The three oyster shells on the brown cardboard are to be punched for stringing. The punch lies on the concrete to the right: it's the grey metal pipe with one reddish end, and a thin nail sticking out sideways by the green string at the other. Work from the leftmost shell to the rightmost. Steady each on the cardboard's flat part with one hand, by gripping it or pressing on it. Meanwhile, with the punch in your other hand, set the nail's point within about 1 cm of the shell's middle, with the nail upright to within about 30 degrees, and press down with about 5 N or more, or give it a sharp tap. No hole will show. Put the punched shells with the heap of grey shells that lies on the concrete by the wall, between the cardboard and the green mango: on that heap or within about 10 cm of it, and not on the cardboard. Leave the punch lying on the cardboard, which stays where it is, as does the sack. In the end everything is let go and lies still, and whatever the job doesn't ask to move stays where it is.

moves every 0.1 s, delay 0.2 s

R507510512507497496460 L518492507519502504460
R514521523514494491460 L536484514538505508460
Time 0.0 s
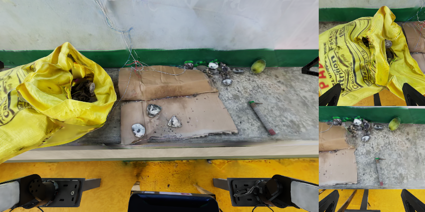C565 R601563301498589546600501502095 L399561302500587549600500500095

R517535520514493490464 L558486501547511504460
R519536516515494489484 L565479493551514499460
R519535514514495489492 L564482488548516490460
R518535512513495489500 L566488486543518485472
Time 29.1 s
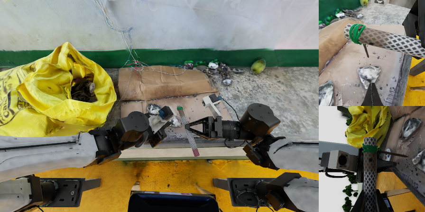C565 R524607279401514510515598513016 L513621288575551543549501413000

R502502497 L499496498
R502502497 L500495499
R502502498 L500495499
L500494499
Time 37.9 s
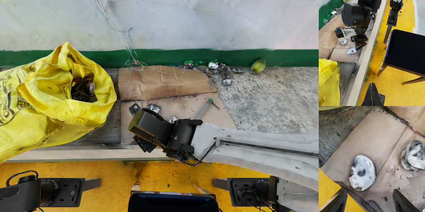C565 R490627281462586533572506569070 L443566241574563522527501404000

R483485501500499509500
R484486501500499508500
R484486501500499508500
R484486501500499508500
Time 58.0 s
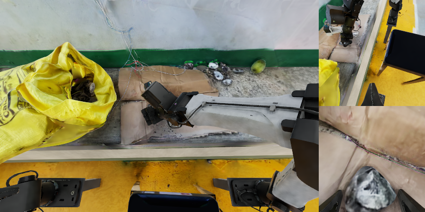C565 R497635306470587539585507552083 L444566241574563522527501404000

R501500501500501499495
R502500501500501499495
R502500501500501499495
R502500501500501499495
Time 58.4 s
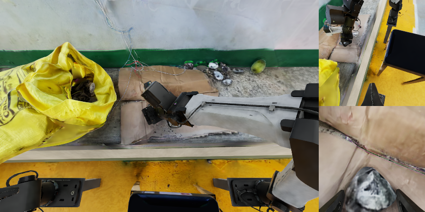C565 R497635306470587539585507552077 L444566241574563522527501404000

R502500500500501499495
R502500500500501499495
R502500500500501499495
R506485497502501501495
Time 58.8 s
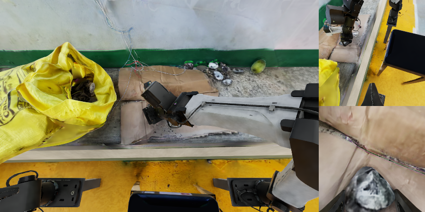C565 R497635307470587539585507552071 L444566241574563522527501404000

R510471494504501504508
R517463495505501504500
R522456498506502506500
R531460508506504505500
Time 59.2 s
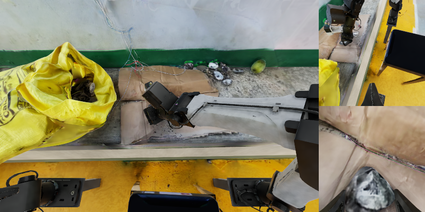C565 R498635306470587539585507552071 L444566241574563522527501404000

R544471514505506502500
R562481525504510499500
R573486531504512498500
R578489534503513498500
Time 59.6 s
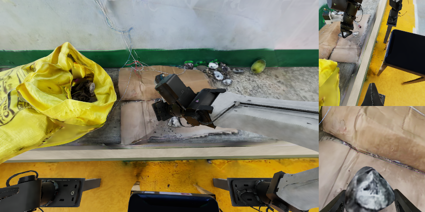C565 R508623308468583545588508547071 L444566241574563522527501404000

R578491534503514497500
R573492533503513498500
R569494530502513498500
R569494530502513498500
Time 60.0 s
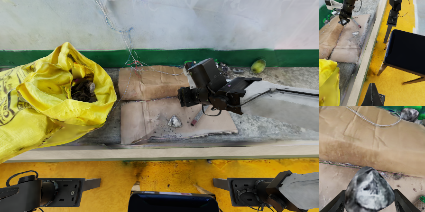C565 R534621321480583551596505529071 L444566241574563522527501404000

R568493530502513498500
R567494531502512498500
R566493533503511498500
R568495538503512498500
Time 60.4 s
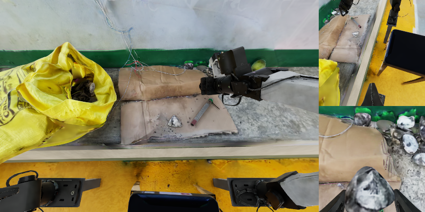C565 R559622331494584554600502509071 L444566241574563522527501404000

R571499540502512498500
R566504539501511499500
R560507536501510499500
R545512530500507500500
